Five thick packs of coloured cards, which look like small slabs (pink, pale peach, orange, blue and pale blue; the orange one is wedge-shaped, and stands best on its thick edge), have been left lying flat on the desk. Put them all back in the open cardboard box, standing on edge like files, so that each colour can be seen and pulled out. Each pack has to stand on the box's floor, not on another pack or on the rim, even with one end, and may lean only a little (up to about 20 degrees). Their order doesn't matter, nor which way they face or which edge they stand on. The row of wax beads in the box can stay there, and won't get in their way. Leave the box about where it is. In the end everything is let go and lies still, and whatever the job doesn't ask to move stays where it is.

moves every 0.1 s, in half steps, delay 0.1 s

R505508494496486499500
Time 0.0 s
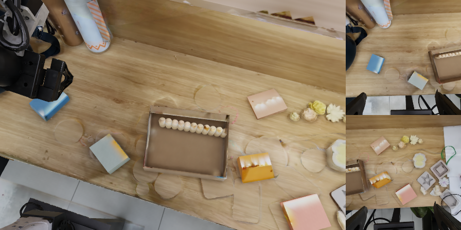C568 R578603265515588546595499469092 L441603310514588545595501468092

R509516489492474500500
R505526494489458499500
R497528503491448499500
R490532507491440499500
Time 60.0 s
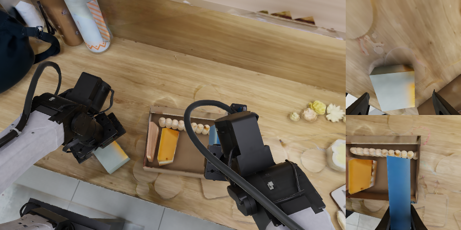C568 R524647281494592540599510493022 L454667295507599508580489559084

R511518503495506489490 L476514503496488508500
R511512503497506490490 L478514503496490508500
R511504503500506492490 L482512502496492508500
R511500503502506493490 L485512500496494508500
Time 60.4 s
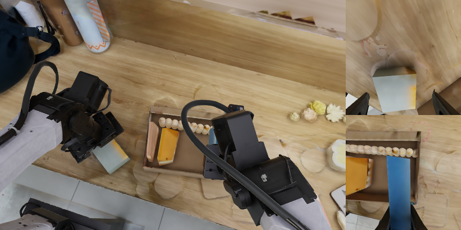C568 R525649281495593537599508493022 L452667295507599508579490561084

R511500503502506493490 L485512500496494508500
R511500503502504493490 L485512500496494508500
R511500503502504493490 L485512500496494508500
R509500501502504493490 L487510500498496507500
R507500502501504496490 L492506500
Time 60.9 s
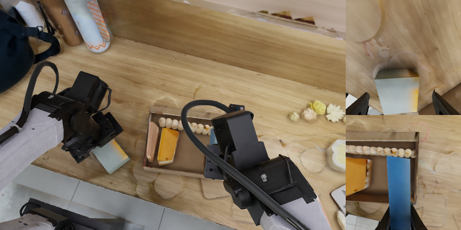C568 R525649281497593538599506492022 L451668295505600506578492562084

R504500501 L496502499
hold
hold
hold
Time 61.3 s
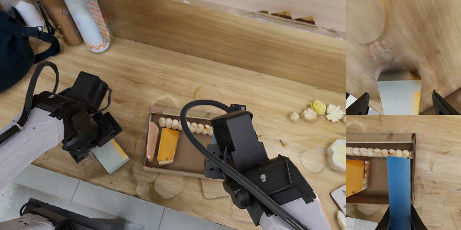C568 R526649282499592538599505490022 L451669296503600507577493563084

hold
R503504495497502499490 L502514499496496499500
R508506491495506497490 L503524501492494500500
R506524494489506497490 L502536499489494504500
R504542499484504497490 L502540499489496504500
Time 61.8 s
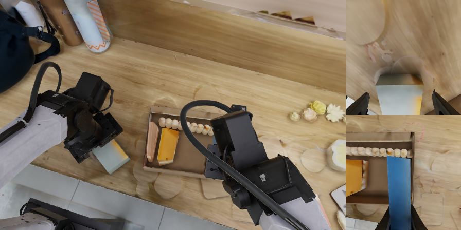C568 R527650281501593536599504489022 L451672296502600503576497565084

R501558504482502495490 L502534499490498503500
R500562506481502493490 L502526499492500502500
R499556509486500494490 L502512499
R499548509489500497490 L503504501
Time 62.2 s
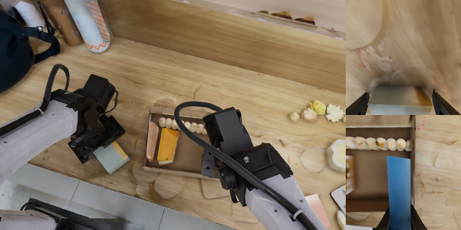C568 R527661281505597524599498488022 L451677295500600498575502566084

R499532509493500498490 L503500501499500498460
R500526506 L503500501499500498460
R500514506 L503500501500500500460
R499508504 L503500501499500498460
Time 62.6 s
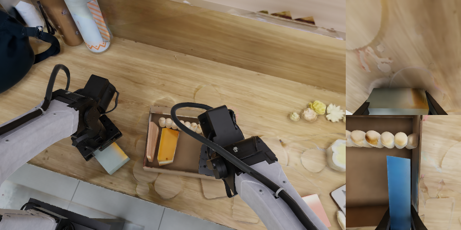C568 R526666282506598521599497488022 L451677295500600498575502566062

R502506499 L503500501499500498460
R502506499 L503500501500500500460
R502506499497500499514 L506472513507502496490
R502506499497500499509 L512444524513502490490
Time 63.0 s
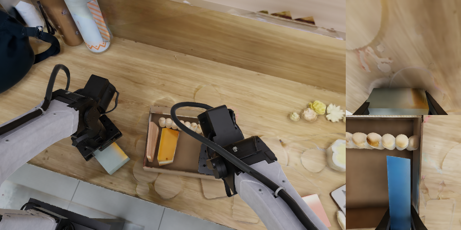C568 R526666282506598521599497488023 L451677295500600498575502566062

R502506499498500501507 L515426535519504488490
L523408535526512475490
L527402521527522466490
R499484498503500501500 L545404503524528463490
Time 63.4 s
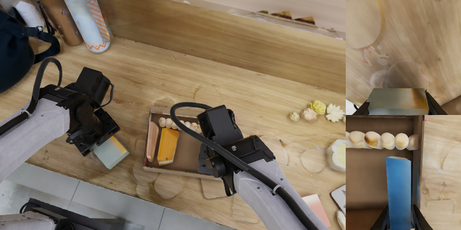C568 R526667282506598521599496488031 L451668298507600505576491565062

R499470498507500502500 L564408497522532464490
R499460498509500503500 L571416492519532467490
R500452500512500505500 L581420490519532467490
R500452500514500504500 L589420489522532464490
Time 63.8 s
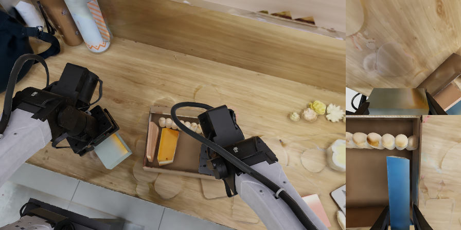C568 R526664282505597523599498488031 L458658296522597511580476555062

R500458500512500505500 L584422488520528464490
R501454497512500505500 L588438479518526463490
R503448495514500506500 L591450469513526462490
R501450496514500506500 L579464465509522468490
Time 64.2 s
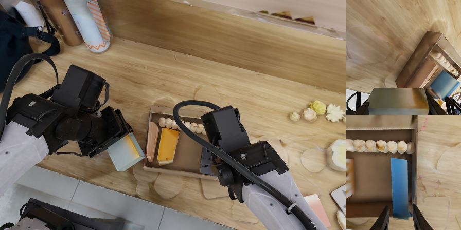C568 R526658282503596529599500488031 L470651294538591516581459541062

R505448496516498512500 L577470459505520469490
R511448495516498518500 L582468462506520467490
R511450496517498520500 L579464465507520469490
R504444486518492526536 L580466462506520467490
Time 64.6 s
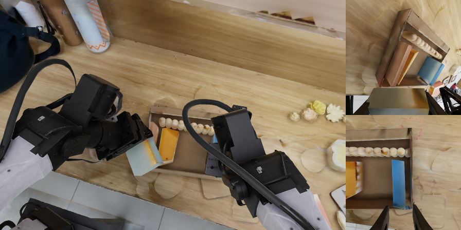C568 R529651282499593537599507486031 L482648290552584515578446531062

R496440474519488528536 L585468463508520466490
R494444468519488528516 L576470462505518469490
R485442459521486527500 L574482456502520474490
R481446447521484527500 L578494455500522475490
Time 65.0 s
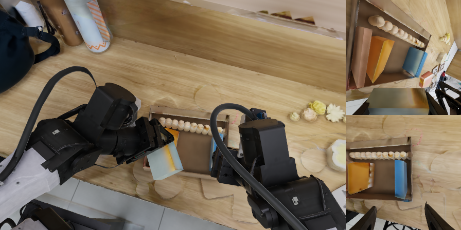C568 R529643278487588546597520489066 L495645288565574516571433520062

R477444440522482529500 L584504448499524477490
R473448435525480532500 L583510449499526475490
R470458436523478533500 L576506453502524472490
R472472450518482526500 L553502462501520477490
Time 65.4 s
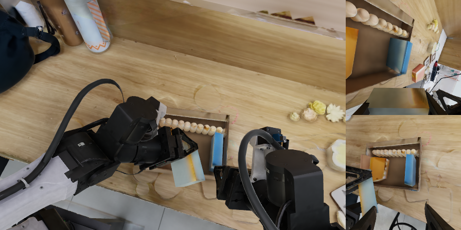C568 R527636268472578556594534499066 L509646284577563511562422508062

R461486468515480522500 L537508465500520479490
R456500480512478519500 L530508470502520479490
R455506483507480517500 L527510466502522479490
R459502483505482515500 L521508466501520483490
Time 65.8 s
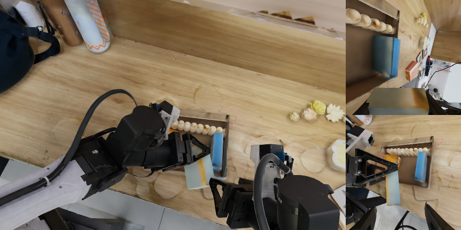C568 R523636265462571560590542508066 L514648283584553509553415502062

R469502489501486510500 L511502476499514490490
R481504491498490507500 L503496484498510494490
R484506495495494506500 L500490494498506494490
R486508496495494506500 L499488498500504494490
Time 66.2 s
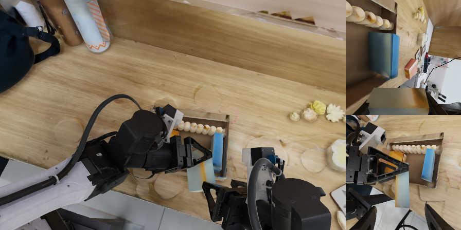C568 R521637265458570559589544511066 L515650281586551506551414501062

R486508496493494504500 L497490503501502496490
R489512497493494504500 L495490506
R488506495495496504500 L498492501
R490498495497496505500 L501490496
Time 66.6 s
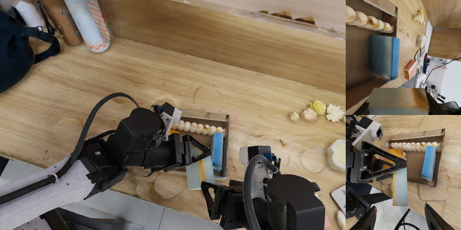C568 R521639265458572556589544510066 L514650283586551508551414502062

R490496495499496504500 L502490493501504496490
R490496495499496504500 L502490493501504496490
R490496495499496504500 L502490493501504496490
R490496495499496504500 L502490493501504496490
R492496494 L502490493501504496490
R492496496 L503490495
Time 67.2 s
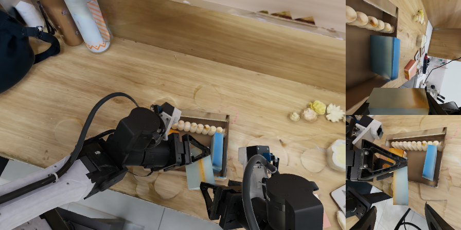C568 R520639265457571555589545511066 L514650283586550507550414502062

R495496497 L501492496
L501492497
L500492500
L500494500
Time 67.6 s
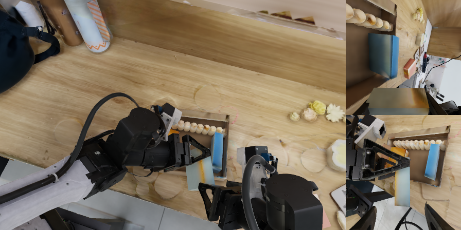C568 R519638264456571555588546511066 L514649282587549506549413502062

L500496500
hold
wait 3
R497504503497500499500
R494510506
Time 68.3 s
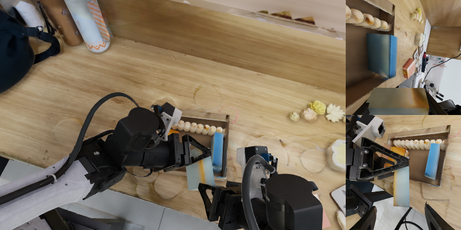C568 R519639264456571554588546512066 L514649282587549506549413501062

R491518511493502498500
R490522516493502498500
R490528522492504496500
R489530526492504496500
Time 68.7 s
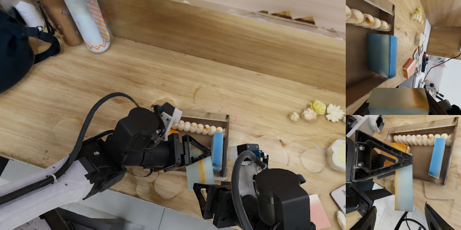C568 R516642265454574550588547511066 L514649282587549506549413501062

R493528523494504495500
R496522520496506495500
R500510515501506496500
R505506511501506496500
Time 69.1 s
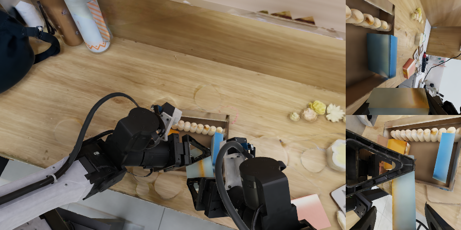C568 R514646267455577546588546508066 L514649282587549506549413501062

R507502510501504496500
R507502508
R507500508503504497460
R507498508503504497460
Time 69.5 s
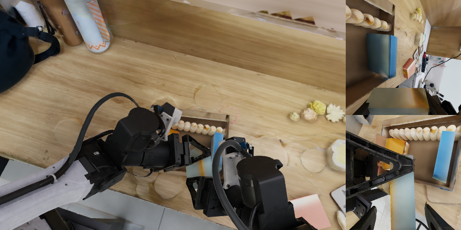C568 R514647267456577545588546507045 L514649282587549506549413501062

R505498509503504497460
R502498508504502499473
R501496504502500499478
R499496504503500501478
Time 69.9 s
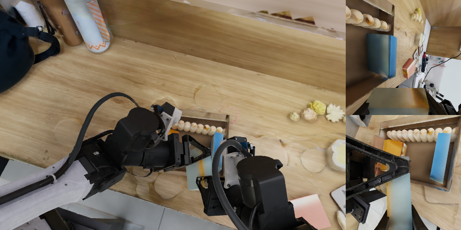C568 R515647268458578546589545507023 L514649282587549506549413501062

R499496504503500501478
R499496504 L500500500500500500520
R499498503 L500502500500500500520
L500502500500500500516
R501502496
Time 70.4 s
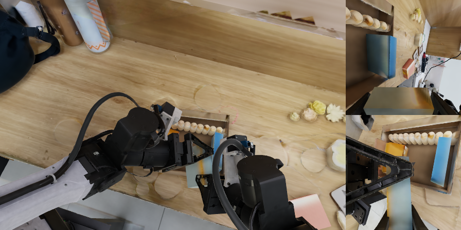C568 R514646269457577548589545507023 L514648282587548506548413501080

R501502496
R501502496
R501502497 L482482495502500499500
R501502497 L462460493505500496500
R500478515506506492490 L447456498505502496500
R499452532516514484490 L446466502505504496500
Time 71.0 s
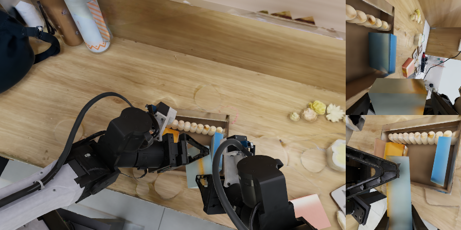C568 R514647269458577547589544507023 L509644282588548509548412501080

R498440540521516485490 L458486499504506499500
R507448550521522479490 L448490495502506499500
R514466552514526472490 L433492494500508500500
R518474557513528469490 L437466507507508496500
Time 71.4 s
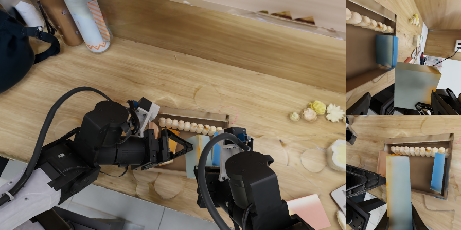C568 R513640275469577556594535504023 L499642283587549509549413504080

R521474560515530466490 L455442518518510490500
R521476548515524474490 L480438517520512490500
R524508530509522474490 L486442515520512490500
R524530516505520475490 L484460509513510494500
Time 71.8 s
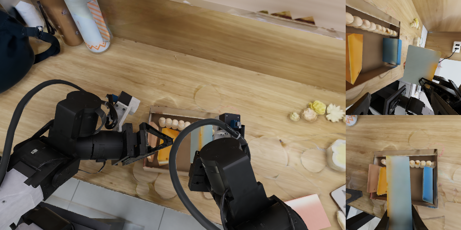C568 R515639281487578562598520495023 L492638285588547510547412500080

R520544510503516476490 L482470508509508495500
R518538505501512483490 L492468507511508495500
R518528498500510487490 L499482504507508496500
R511514501502506493490 L503494503503506497500
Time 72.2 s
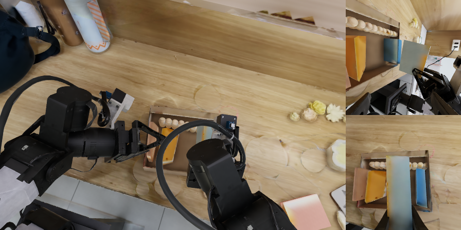C568 R517644282497578562599512490023 L489638286588547509547412499080

R506510500501504496490 L503504503499504498500
R506512498 L501512502498504501500
R506512498 L500516500496502501500
R504510499 L500520500494502502500
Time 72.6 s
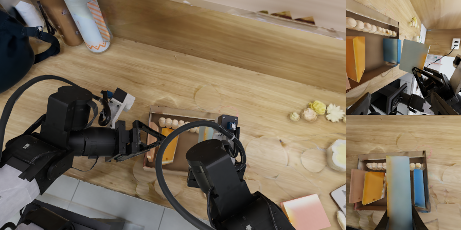C568 R518644282498578563599511489023 L489639286588547508547412498080

R502506499 L500522500494502502500
L500524500492502502500
L499520498494502502500
L499514498
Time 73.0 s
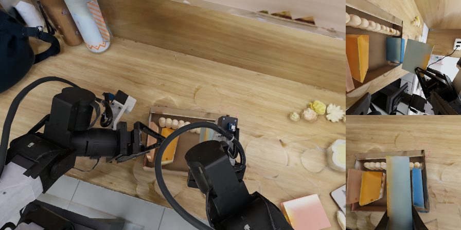C568 R518645282500578563599510488023 L489641286587548507548413501080

L500508500
L500506500
L500504500
L500504500
